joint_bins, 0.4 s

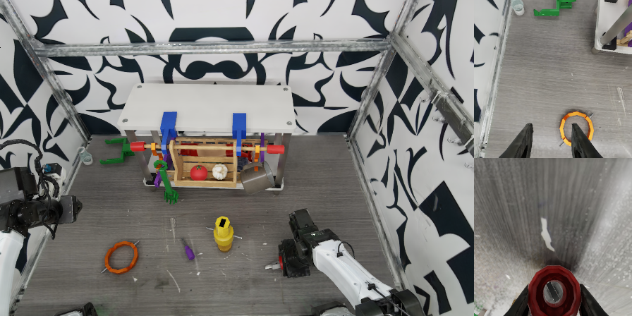R joints 14 67 30 -41 -12 99, 183 -221 31, 14 25 -96, -98 -9 -17, 46. L joints 16 60 65 -58 7 10, 269 364 227, 58 5 -82, 9 -100 0, 40. Camera -110 -83 889, 63 0 -77, -1 -100 -1

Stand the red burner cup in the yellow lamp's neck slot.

129 96 106 144 128 117 3 128 128 128 128 128 128 109
